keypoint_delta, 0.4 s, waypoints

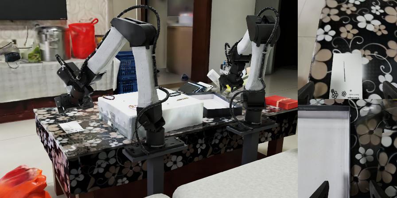R 398 362 1489, -12 83 55, 97 -2 24, 57. L -316 364 1172, -38 67 64, 85 -2 53, 94. Camera 447, 0 26 96, 100 0 0

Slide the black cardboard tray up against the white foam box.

R500554509499497502490501499 L497562499502495505500496509
